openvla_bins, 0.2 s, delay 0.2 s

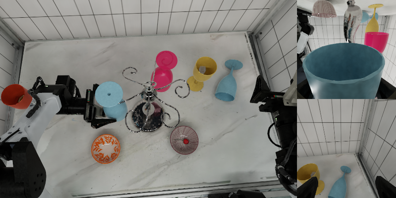R 368 -52 546, 10 -86 49, 100 8 -6, 92. L -118 27 644, 100 2 9, -1 -95 32, 91. Camera 802, 2 -32 -95

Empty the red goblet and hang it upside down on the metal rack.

128 128 128 128 128 128 255 127 128 128 128 127 127 255
